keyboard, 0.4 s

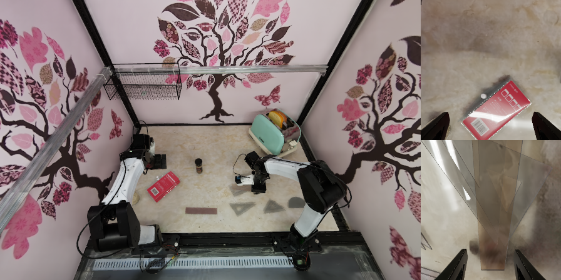R 236 859 385, 1 100 -2, 11 2 99, 51. L -282 716 451, -4 89 45, 100 0 10, 92. Camera 881, 0 76 64, 100 1 0

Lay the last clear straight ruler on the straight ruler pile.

R> f6 s1
